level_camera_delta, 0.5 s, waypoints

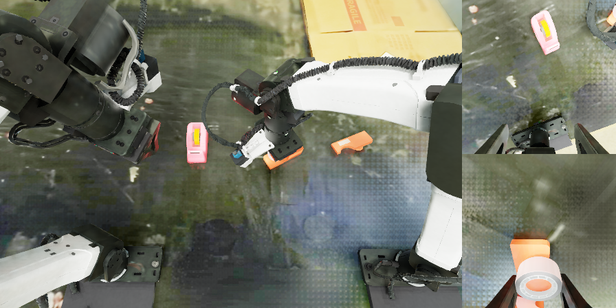R 112 558 293, 13 99 5, -47 2 88, 43. L -163 366 211, 10 97 22, 90 0 -43, 68. Camera 595, 0 89 45, 100 0 0

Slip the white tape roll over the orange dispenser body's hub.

R500508501495500511457 L500500500500500500501
